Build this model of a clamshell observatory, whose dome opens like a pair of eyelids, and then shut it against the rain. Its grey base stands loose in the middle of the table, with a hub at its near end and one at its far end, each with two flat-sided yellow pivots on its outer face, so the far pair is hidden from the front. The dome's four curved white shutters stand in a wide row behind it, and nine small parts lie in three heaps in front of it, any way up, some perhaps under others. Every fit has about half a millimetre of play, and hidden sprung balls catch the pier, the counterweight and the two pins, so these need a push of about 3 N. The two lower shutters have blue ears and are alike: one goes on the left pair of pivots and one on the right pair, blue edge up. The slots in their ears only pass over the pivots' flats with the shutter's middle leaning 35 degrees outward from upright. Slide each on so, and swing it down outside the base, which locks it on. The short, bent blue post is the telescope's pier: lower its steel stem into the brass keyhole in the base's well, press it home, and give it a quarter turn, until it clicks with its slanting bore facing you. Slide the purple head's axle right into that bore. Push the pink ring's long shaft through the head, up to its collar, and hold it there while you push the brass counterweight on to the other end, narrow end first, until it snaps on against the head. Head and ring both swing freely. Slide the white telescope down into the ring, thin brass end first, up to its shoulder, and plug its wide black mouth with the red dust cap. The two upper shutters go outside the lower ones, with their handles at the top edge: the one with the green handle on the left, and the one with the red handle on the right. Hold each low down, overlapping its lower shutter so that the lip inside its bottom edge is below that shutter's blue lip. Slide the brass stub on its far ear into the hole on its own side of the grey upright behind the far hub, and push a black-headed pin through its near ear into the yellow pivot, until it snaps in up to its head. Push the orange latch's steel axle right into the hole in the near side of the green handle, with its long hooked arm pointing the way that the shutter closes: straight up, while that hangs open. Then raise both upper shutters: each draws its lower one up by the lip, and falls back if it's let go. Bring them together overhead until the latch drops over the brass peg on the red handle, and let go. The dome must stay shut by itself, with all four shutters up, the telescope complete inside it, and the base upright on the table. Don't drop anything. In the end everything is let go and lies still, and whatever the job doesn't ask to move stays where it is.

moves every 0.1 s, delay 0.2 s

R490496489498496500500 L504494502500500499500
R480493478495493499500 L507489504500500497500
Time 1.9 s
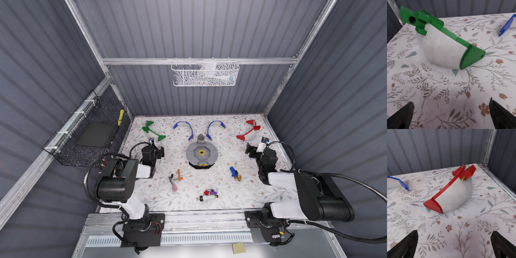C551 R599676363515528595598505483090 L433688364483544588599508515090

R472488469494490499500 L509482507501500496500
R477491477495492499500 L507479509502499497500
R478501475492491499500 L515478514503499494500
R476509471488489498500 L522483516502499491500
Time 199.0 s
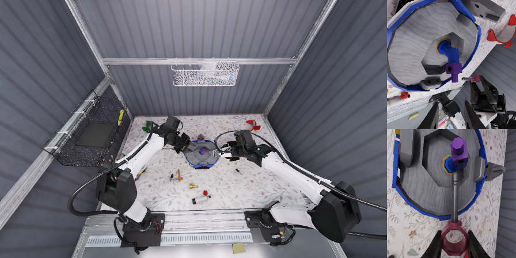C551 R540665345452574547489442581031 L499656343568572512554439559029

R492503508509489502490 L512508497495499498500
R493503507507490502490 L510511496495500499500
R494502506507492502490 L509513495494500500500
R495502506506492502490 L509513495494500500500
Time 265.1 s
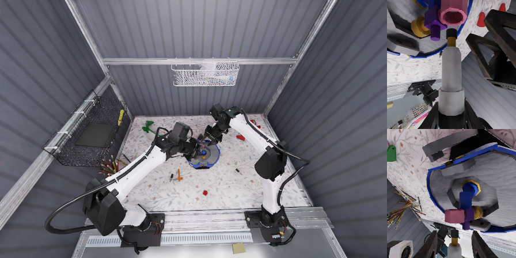C551 R516659352453588494583543465042 L514646331576563517538436567027

R496511500502502498500 L498509504
R497510500502502498500 L498510501
R496508500502502498500 L499508499
R496507499502501498500 L499508498
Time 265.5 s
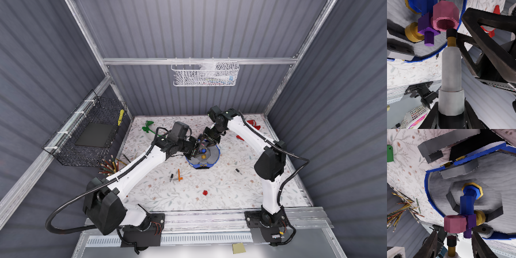C551 R514662352453588495584542465042 L514646333577561519536434566027

R496508499502501498500 L499509498
R496510498502501498500 L499509498
R497510498501501497500 L498510498
R498507499502501498500 L499509498
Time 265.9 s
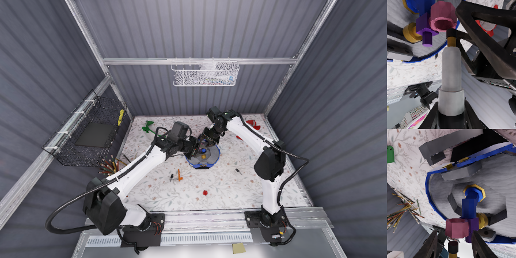C551 R513663353453588496584543466042 L514645334577560520535433566027

R499504499502501498500 L499509497
R500504500502502498500 L498509497
R500504499501502498500 L498509497
R501504498 L498509497
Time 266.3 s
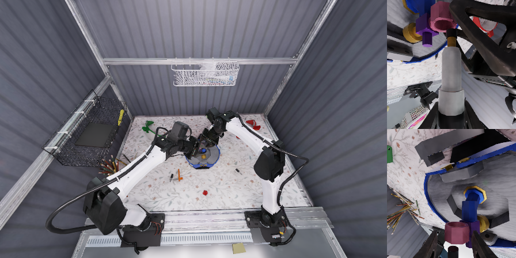C551 R512664352453588496584543466042 L514646334577560520535433566027

R500504498 L498509497
R501503498 L498509497
R501503498 L498509497
R501503498 L498507498
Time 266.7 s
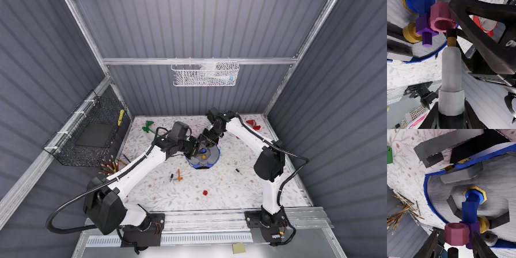C551 R512664353453588496583543465042 L514646334577560520535433566027

R501503498 L499504499
R501503498
R500503498
R501503498
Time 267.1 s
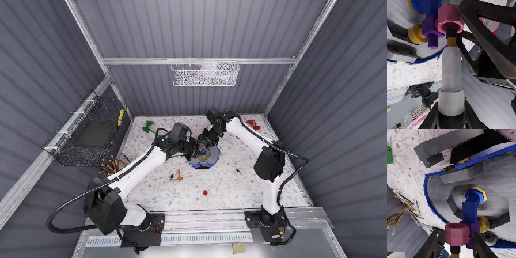C551 R512664353453588496583543465042 L513647333577561519536434566027

R501503498
R501503498
R501503498
R501503498
R500501498
R499497499
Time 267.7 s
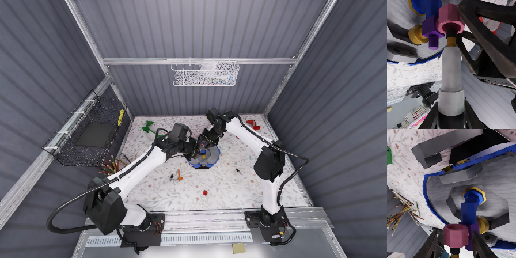C551 R512665352454589496584542465042 L513648333577561519537434566027

R500495500
R500495500
R501495500
R501495500
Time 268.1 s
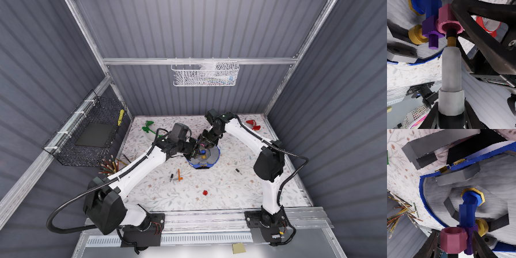C551 R512667352455589496584541465042 L513648333577561519537434566027

R501495499
R501495499
R501495499501500500480 L500502502
R501494499502500500480 L500503504
R500496500501500500489 L500505505
R500499499501500500492 L501506506
R500498499501500500492 L501505506
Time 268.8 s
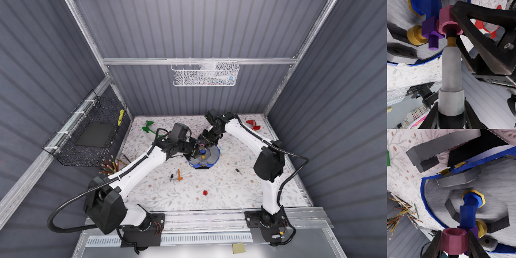C551 R512666353455589498584541465031 L513648334577561519536434566027

R500499499501500500492 L501505506501500500490
L501504506
L501504506
L500503504
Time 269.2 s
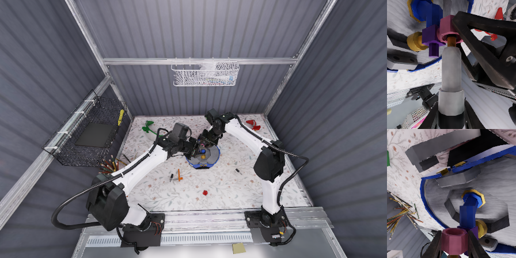C551 R512667353455589497584541465031 L513650335577562519537435566027

R500498499 L500502502
hold
hold
hold
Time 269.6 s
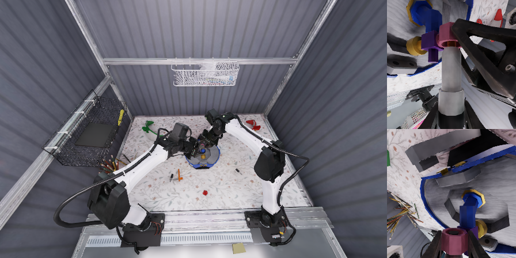C551 R512667353455589498584542465031 L513651337576562519536434566027

hold
hold
hold
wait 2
L499502501501503501490
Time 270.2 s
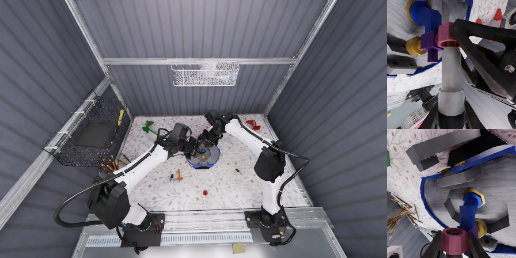C551 R512667353455589498584541465031 L513651337577561519536434566027

L498503502501506502490
L498505504501505502490
L498504506501503502490
L499502506
L499503507
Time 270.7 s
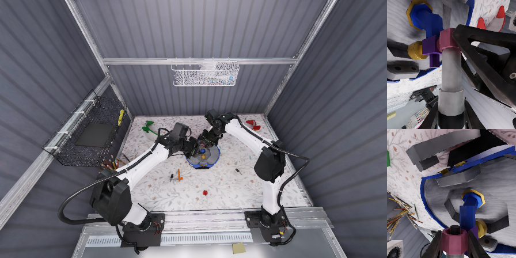C551 R512666353455589498584541465031 L513653338577562517540434563027

L499504508
L499504507
L499503506
L499502506
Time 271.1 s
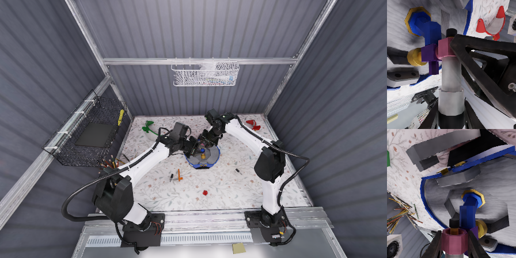C551 R512667353455589498584541465031 L513655339577562517541433562027

L499503506
L499503506
L499501504
L500500502
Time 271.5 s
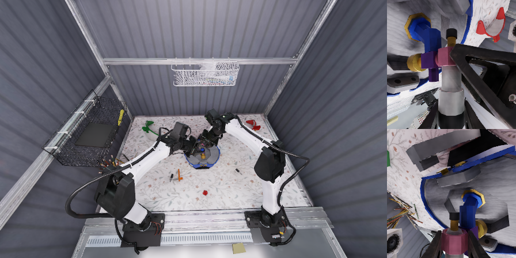C551 R512666353455589498584541465031 L513656341577562517541433562027

hold
hold
hold
hold
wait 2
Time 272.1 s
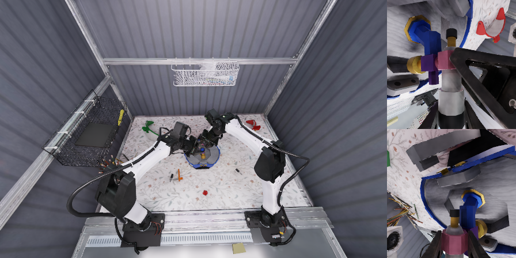C551 R512666353455589498584541465031 L513656342577562517541433562027

hold
hold
hold
hold
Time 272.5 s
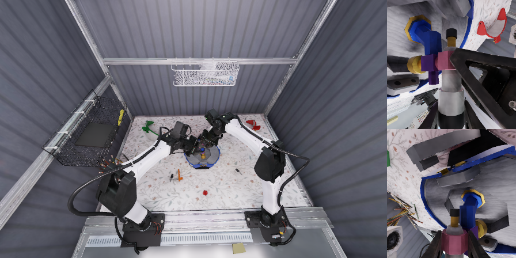C551 R512666353455589498584541465031 L513656342576563516541434562027

R500499500499500500514
R500499500499499500509
R500500500500500500506
R499499502
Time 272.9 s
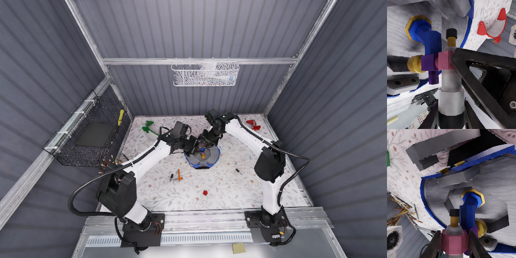C551 R512666352455590498584541465037 L513656342576563516541434563027

R499499503
R499501503
R499502503
R499503503
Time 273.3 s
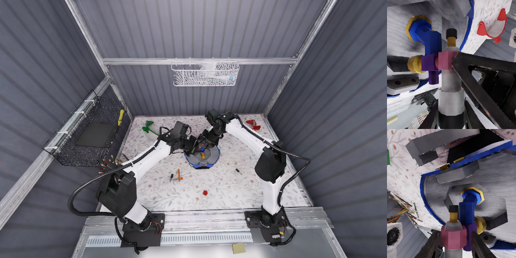C551 R513666352455589498584541465040 L513656342576563516541434563027

R499503503
R505494504
R512486504
R519478503502499500500
R524472503505499501500
R530473501510497500500
R533478497515495500500
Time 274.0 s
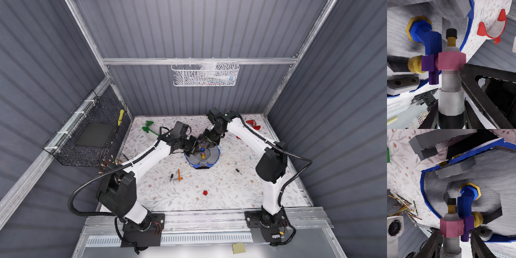C551 R515662351455590497585541466040 L513656342576563516541434563027

R534487492519493498500
R534494493522492496500
R531496498526492496540
R529497501528492496540
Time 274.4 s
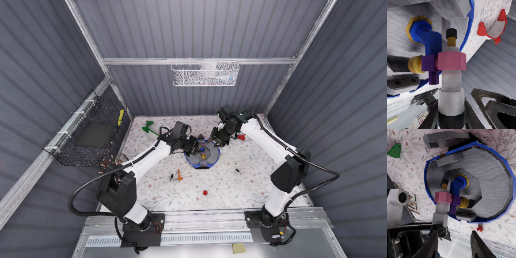C551 R525653346453588506585547476040 L513656342576563516541434563027

R527498501529492495532
R525496502530491494511
R523496501530491494506 L500501503497503503490
R522497500529491493500 L499502505495506506490
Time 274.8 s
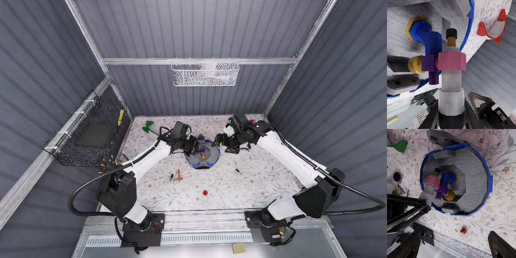C551 R535650338453586522587549496086 L513656342576563516541434563027

R520498497529491493500 L499505507496508508490
R518498496528491493500 L497508505498510509490
R515498494528491493500 L495509503500510509490
R512497493528490492500 L495509503501511510490
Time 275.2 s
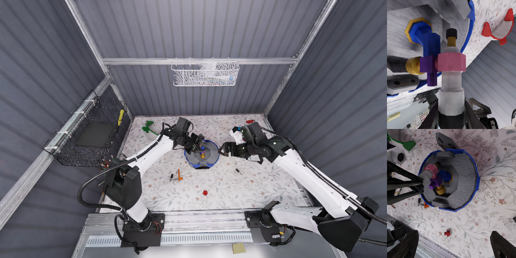C551 R543648331453579538588544518089 L514656344573568510547440564027

R509498490528490492500 L495510503501508508490
R508498490527490492500 L495510504501507506490
R507499488526489493500 L495510504501504504490
R506498488526489493500 L496509506501503503490
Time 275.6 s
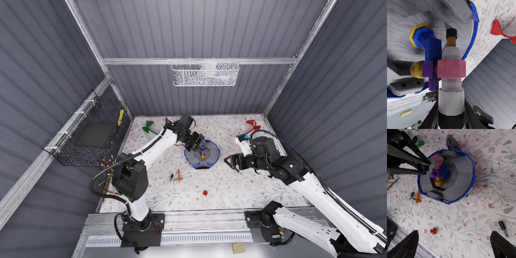C551 R548648322450570551586533539089 L514657345568573504557444560027

R504499488524490494500 L496508506
R501499491521491495500 L496507505
R500497496518493496500 L496506504
R499498504513497497500 L497505504
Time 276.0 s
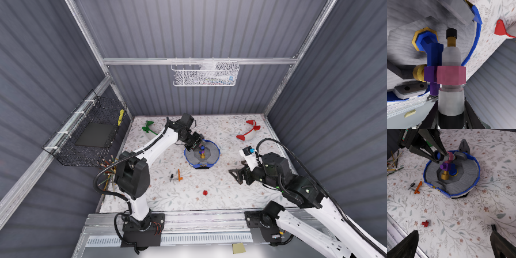C551 R550648313444559558579518558089 L513659345566575502560445559027

R498498505511498498500 L497505503
R497497505510498498500 L497505504
R496496504509498499500 L497505504
R496496504509498499500 L497505503
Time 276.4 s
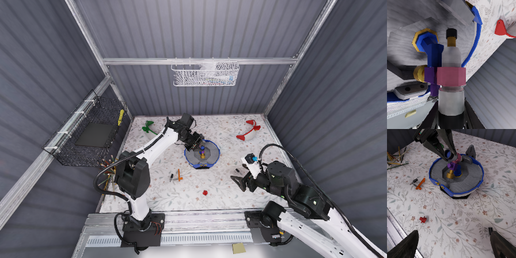C551 R551648308440553560575509566089 L513659345566575502560445558027

R497497504508499500500 L497505503
R497497504508499500500 L497505504
R497496504508499500500 L497505504
R497495507506500500500 L497505504
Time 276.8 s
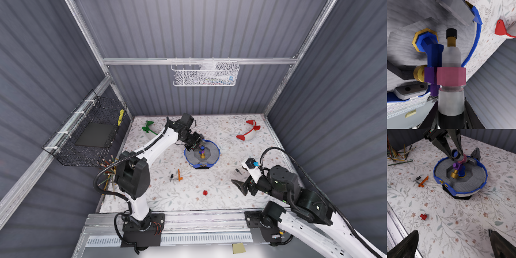C551 R551649305437550559570505571089 L513659345566575502560445558027

R497496509505502500500 L497505503
R497496511504503500500 L497505504
R497496511503503500500 L497504503
R497495512503504501500 L498504502
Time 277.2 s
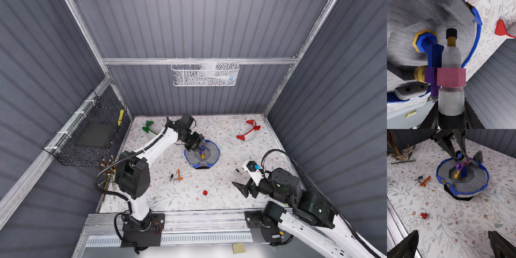C551 R551649304435548559568502573089 L513659345566575502560445558027

R497495512503504501500 L498503502
R497495512503504501500 L498503502
R496495511502503501500 L498503502
R496495511502503501500 L498503502
R496495511502503501500 L498503502
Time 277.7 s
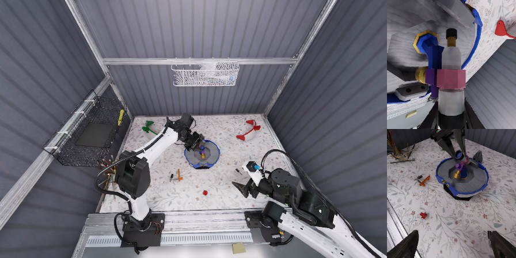C551 R551649304436548559568501573089 L513659346566575502560445558027

R497495512503504501500 L498503502
R497495512503504501500 L499502502
R497495512503504501500 L499502501
R496495511502503501500 L499502501
R496495511502503501500
R496496510502503501500
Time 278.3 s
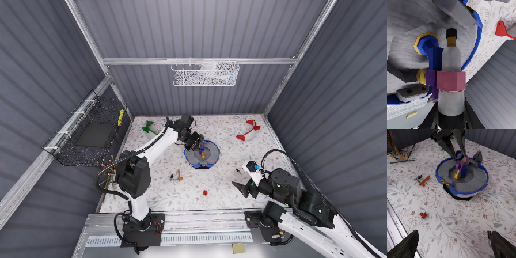C551 R551649304436548560568501573089 L513659346566575502561446558027

R496497510502503501500
R496497509502503501500
R496497509
R497497509
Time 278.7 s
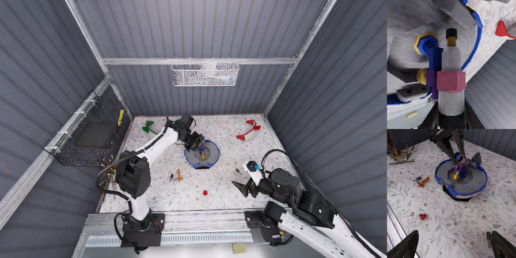C551 R551648305436548560569500573089 L513660346566575502561446558027

R497497509
R497497509
R497497509
R497497509
R497497509
R497497509 L500501500500500500514
R497497508 L500501500500500500514
